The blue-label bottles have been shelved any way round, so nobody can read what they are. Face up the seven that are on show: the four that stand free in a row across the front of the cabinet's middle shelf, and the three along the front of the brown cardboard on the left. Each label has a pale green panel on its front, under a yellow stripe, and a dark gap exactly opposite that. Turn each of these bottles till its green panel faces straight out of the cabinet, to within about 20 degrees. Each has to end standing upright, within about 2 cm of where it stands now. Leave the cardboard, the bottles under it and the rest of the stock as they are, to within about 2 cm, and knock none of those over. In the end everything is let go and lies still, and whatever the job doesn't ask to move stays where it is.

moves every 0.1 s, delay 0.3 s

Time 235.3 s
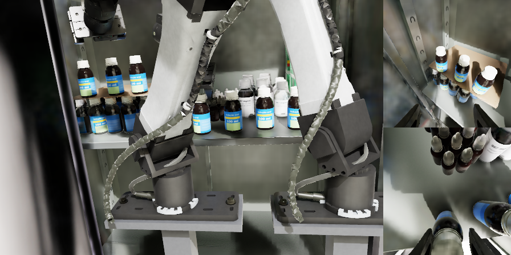C517 R502543445518585549596496471038 L444499431460534585591500542064

R493502499499497502488
R493494499499496502490
R493486499499495502490
R491482500499489502490
R489478501501483502490
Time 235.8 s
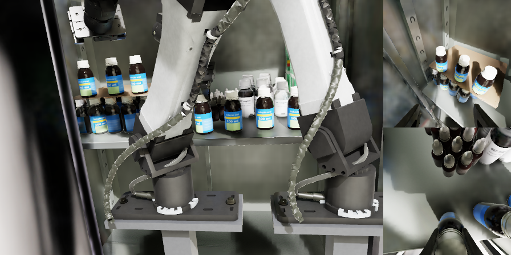C517 R502543445518585550596496471029 L444499431460534585591500542064

R488478502503470502490
R486479501504459503490
R488479498505449504490
R487479497506443504490
R488479499507446504490
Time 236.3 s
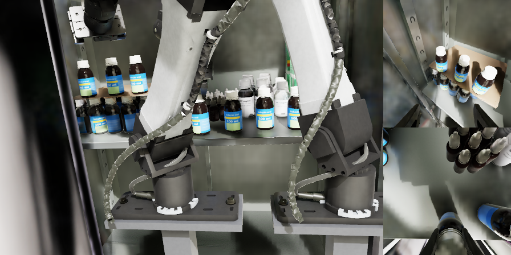C517 R499543444508588547599496491029 L444499431460534585591500542064

R489479499507451504490
R490483502507464504490
R492486503507475504490
R494488504507486503490
R495491505506493502490
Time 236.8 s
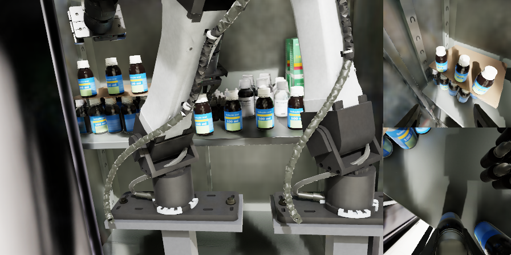C517 R500543442479589541589500546029 L444499431460534585591500542064

R496491505505497502490
R497490505505498503490
R497490505504499503490
R497490504504499503490
R497490504504500503490
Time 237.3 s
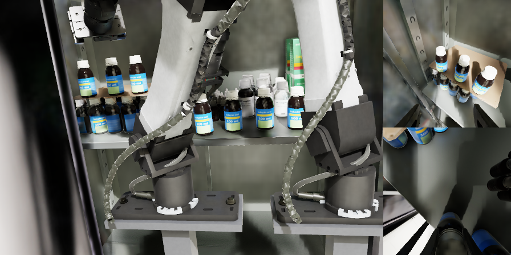C517 R499543442473588539581499559029 L444499431460534585591500542064

R497490504504499503490
R498491504504500502490
R498491503503500502490
R499491502503500502490
R499492501
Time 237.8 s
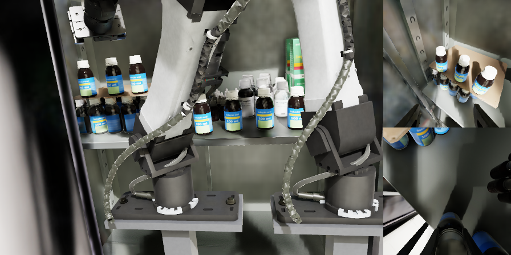C517 R498543443472587540581499559029 L444499431460534585591500542064

R500492501
R500494501
R500497501
hold
hold
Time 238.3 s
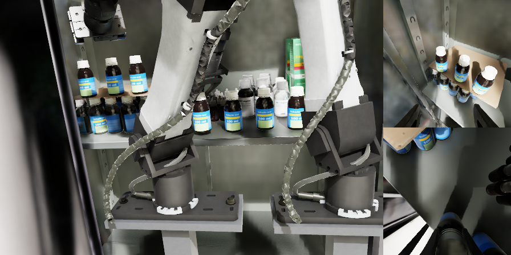C517 R498541443470586542581499559029 L444499431460534585591500542064

hold
R500503501
R499507501
R500509501
R500512499499500499490
R500510498498500499537
R500508499498500499537
R500508499498500499523
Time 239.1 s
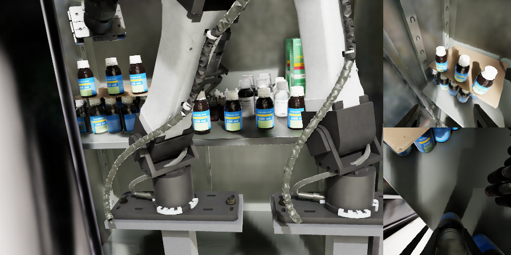C517 R498541444470585543581499559029 L444499431460534585591500542064

R501508498
R501509498
R501509497497500498500
R504503492497500498500
R508498487497500498500
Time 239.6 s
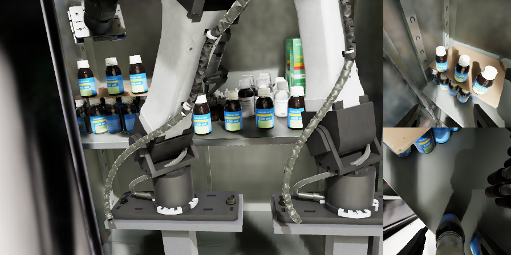C517 R498541444469585543581499559064 L444499431460534585591500542064

R515486477497501498500
R521474468497503498500
R528465460498507498500
R533465455499511498500
R539471450497514497500
R542476449495516496500
R538478458494514497500
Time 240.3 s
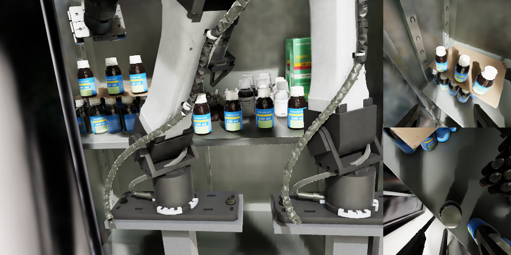C517 R503531436470584545582498557064 L444499431460534585591500542064

R532481466494512497500
R523491477494508498500
R515494485495506498500
R509496492497504499500
R505496496498503499500
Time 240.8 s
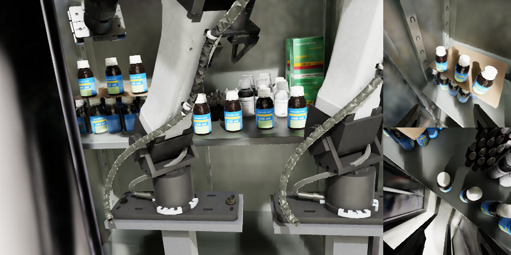C517 R515518421476584549589499546064 L444499431460534585591500542064

R504496498499503499500
R504495499
R504495500
R503495500
R503496500
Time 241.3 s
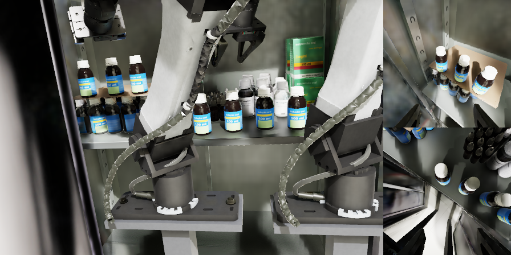C517 R517518418478586546590499544064 L444499431460534585591500542064

R502499500
hold
hold
hold
hold
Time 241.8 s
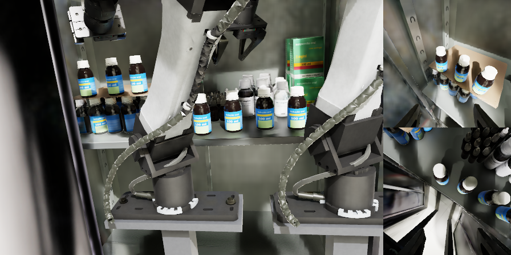C517 R518517418479586547590499543064 L444499431460534585591500542064

hold
hold
hold
hold
hold
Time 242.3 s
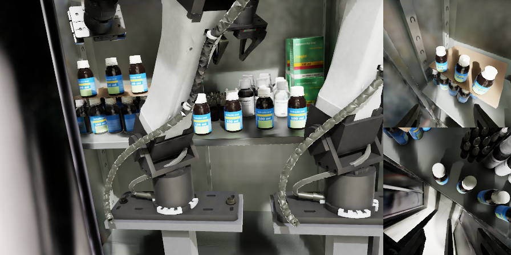C517 R518517418480586547591499542064 L444499431460534585591500542064

hold
hold
hold
hold
hold
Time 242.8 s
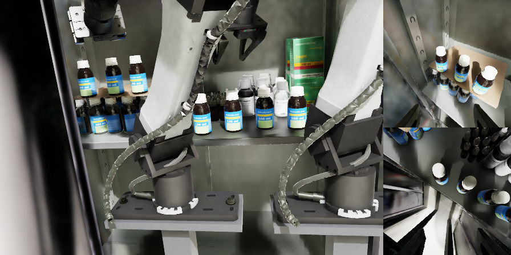C517 R518517418480586547591499542064 L444499431460534585591500542064

hold
hold
hold
hold
hold
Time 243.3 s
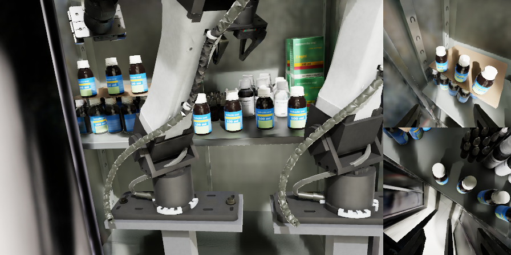C517 R518517418480586547591499542064 L444499431460534585591500542064

done
